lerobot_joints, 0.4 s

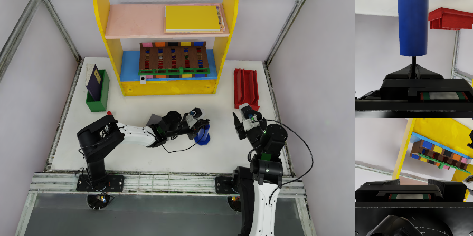R joints -8 19 39 -33 -23 -23, 209 -268 296, 95 26 -19, -31 90 -31, 50. L joints -59 105 51 43 11 1, 233 -153 163, 34 -92 -20, 94 34 0, 6. Camera -198 -24 969, 49 -1 -87, 1 -100 1
{"right_j1.pos": -7.6, "right_j2.pos": 18.8, "right_j3.pos": 39.1, "right_j4.pos": -32.6, "right_j5.pos": -23.2, "right_j6.pos": -23.4, "right_grip.pos": 54, "left_j1.pos": -58.8, "left_j2.pos": 105.0, "left_j3.pos": 50.6, "left_j4.pos": 42.6, "left_j5.pos": 10.7, "left_j6.pos": 1.2, "left_grip.pos": 7}

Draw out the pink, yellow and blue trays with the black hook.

{"right_j1.pos": -1.6, "right_j2.pos": 12.4, "right_j3.pos": 31.1, "right_j4.pos": -21.5, "right_j5.pos": -22.4, "right_j6.pos": -38.4, "right_grip.pos": 54, "left_j1.pos": -58.7, "left_j2.pos": 101.3, "left_j3.pos": 53.0, "left_j4.pos": 36.4, "left_j5.pos": 10.8, "left_j6.pos": 1.2, "left_grip.pos": 0}
